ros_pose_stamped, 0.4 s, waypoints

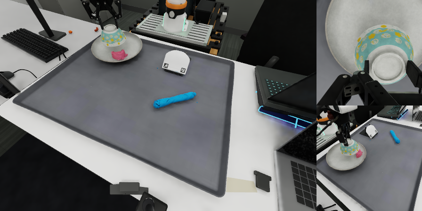R 454 -138 151, -5 0 -100, -54 84 2, 61. Camera 900 302 416, -51 -23 -83, -43 90 2
pose: {position: {x: 0.4538, y: -0.1381, z: 0.1509}, orientation: {x: 0.280, y: -0.960, z: -0.005, w: 0.025}}
gripper: {position: 0.0610}

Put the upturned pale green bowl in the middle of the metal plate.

pose: {position: {x: 0.4190, y: -0.1476, z: 0.1197}, orientation: {x: 0.272, y: -0.962, z: 0.010, w: 0.030}}
gripper: {position: 0.0448}
